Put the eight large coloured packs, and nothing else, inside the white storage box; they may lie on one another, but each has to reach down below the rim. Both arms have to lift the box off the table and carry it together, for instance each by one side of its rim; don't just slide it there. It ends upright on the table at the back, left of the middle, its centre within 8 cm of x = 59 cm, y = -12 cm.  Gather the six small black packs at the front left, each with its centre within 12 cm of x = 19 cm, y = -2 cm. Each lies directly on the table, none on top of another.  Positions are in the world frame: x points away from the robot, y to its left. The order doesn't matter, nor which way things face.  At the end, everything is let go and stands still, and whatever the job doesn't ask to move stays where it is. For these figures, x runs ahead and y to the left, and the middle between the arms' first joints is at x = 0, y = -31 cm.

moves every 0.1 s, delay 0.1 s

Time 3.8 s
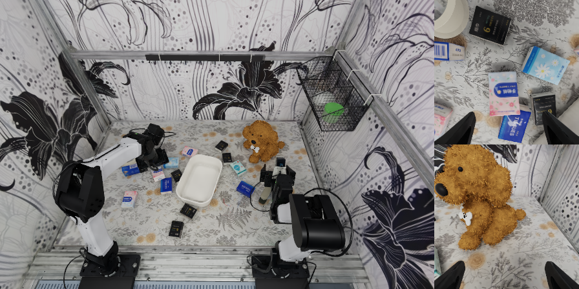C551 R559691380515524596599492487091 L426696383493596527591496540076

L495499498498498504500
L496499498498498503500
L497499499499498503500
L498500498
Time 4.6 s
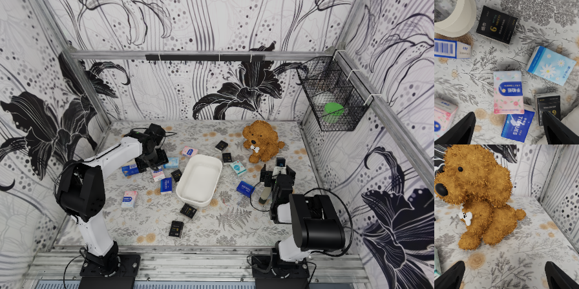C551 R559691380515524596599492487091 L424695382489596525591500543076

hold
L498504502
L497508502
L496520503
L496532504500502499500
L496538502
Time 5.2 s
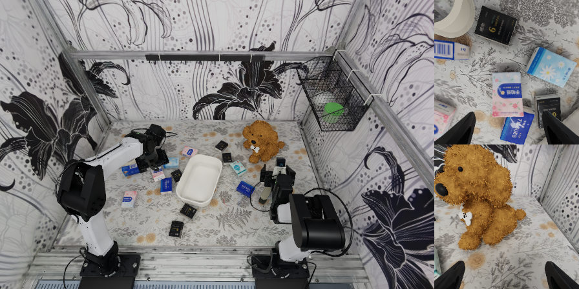C551 R559691380515524596599492487091 L425697382489596525590500543076

L497537503
L498529505
L499524506502502498500
L499521505502502498500
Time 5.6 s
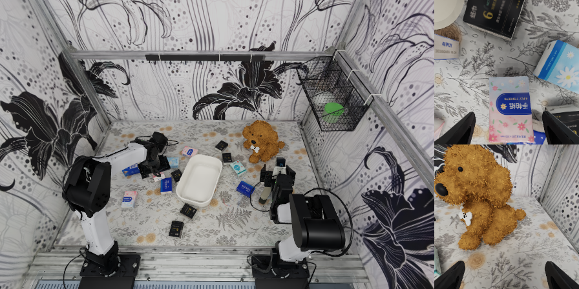C551 R559691380515524596599492487091 L424708382488596523591501542076

L498520503
L498518502
L498515501
L498512501500501499460
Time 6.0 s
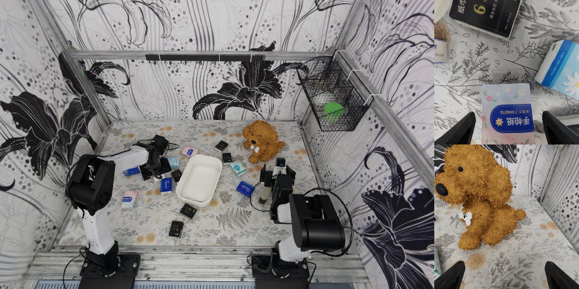C551 R559691380515524596599492487091 L424713383489596525591500542076

L497510500500501499460
L497507499500501499473
L497505498499501499487
L497504497499501499487
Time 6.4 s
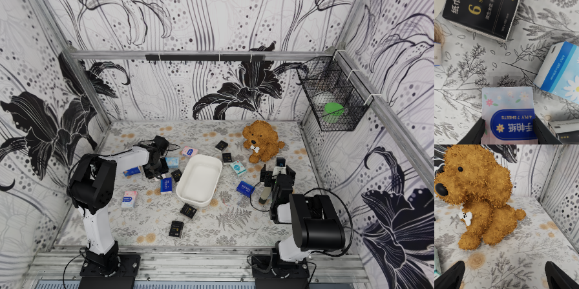C551 R559691380515524596599492487091 L425714384489596526591499542044

L497503497499501499487
L497499497
L497495497
L498483497
L499471497
L500461498
L501453498
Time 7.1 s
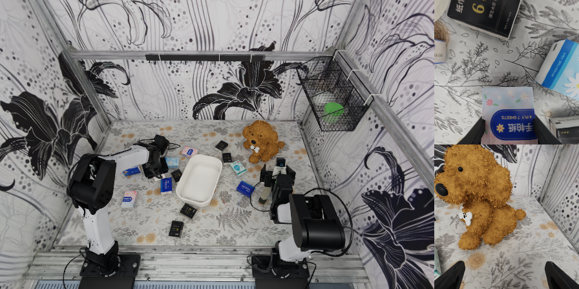C551 R559691380515524596599492487091 L424712383488596524591501542044

L500458497
L500466496
L499479495
L499486495
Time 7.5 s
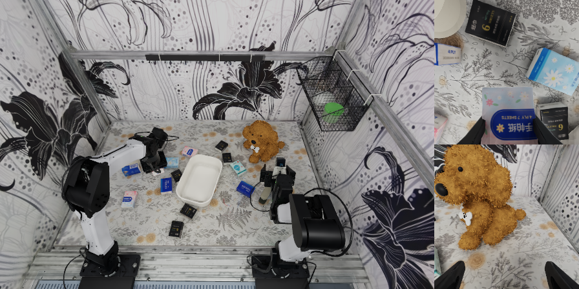C551 R559691380515524596599492487091 L425702384488596525591500542044

L500488497
L501488499
L501487500502501498490
L501487501503502498490
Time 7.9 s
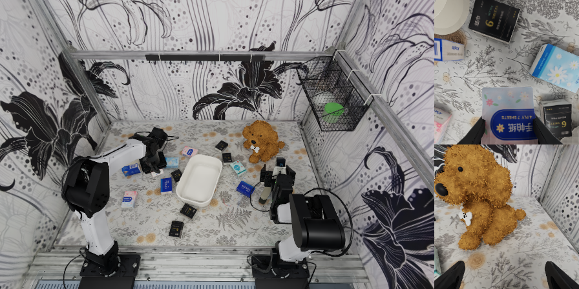C551 R559691380515524596599492487091 L424702382488597523591502542044

L501488501503501498490
L501491501502501498490
L501496501
hold
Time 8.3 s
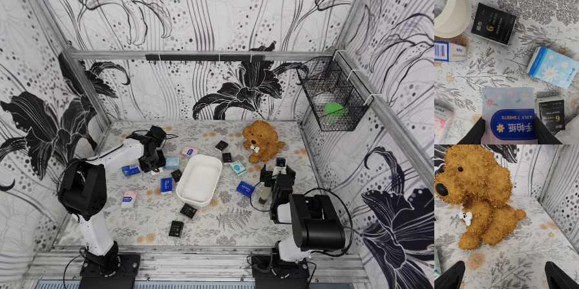C551 R559691380515524596599492487091 L425699383489596525591499541044

L500502500
L499503500
L499503500
L499503500
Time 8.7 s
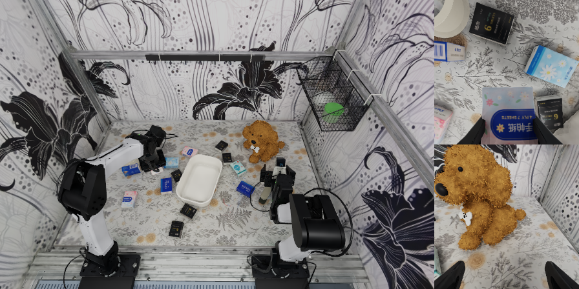C551 R559691380515524596599492487091 L425698383490596525591499541044

L499503500
L500502500
L500502500
L500503500
L500502500
R496498501500499500500 L504501499500502500490
R492497503499497500500 L508499498500503500490
R483494506495494499495 L518495496499509500490
R475489510492492499495 L527491494498515500490
R472485512488490498492 L532488493497522499490
R473491509482490497494 L533489491495526499490
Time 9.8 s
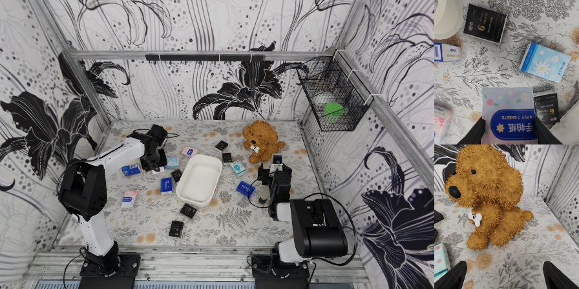C551 R554688383510527596599491492085 L428696383492596526594499534044

R476503505476490496493 L528492490494528499490
R475510501471489496500 L525495489494528499490
R474514499469488495500 L524498489494529499490
R473512497469487495500 L524499489494530499490
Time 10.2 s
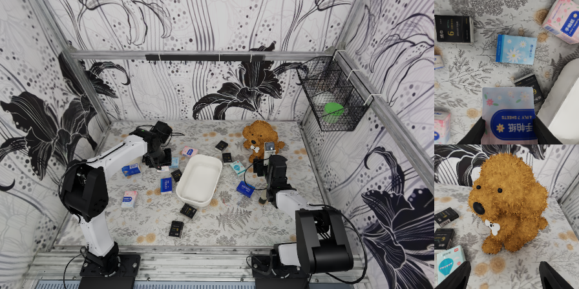C551 R547682388502542591599488503078 L436692381500597524599497510044

R473515496469487495500 L524498490494531498490
R474521495467487495500 L524497491495531498490
R474525493467487495500 L525497490496531497490
R474523492468487495500 L525498490497531497490
